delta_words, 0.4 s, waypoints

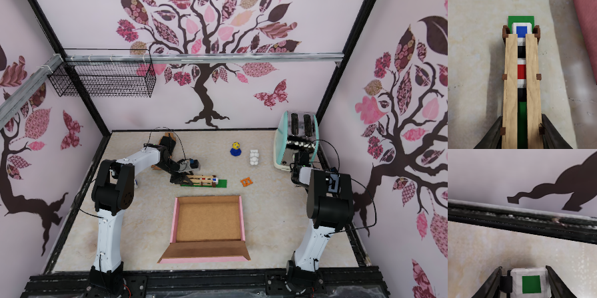R 424 841 502, 73 67 14, 19 0 -98, 47. L -146 851 553, 64 77 -3, -4 0 -100, 39. Camera 879, 0 76 65, 100 0 0

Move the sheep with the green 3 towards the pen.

R left 52 up 38 near 14 tipaway 1 ccw 8 close 11 L tipaway 0 close 19
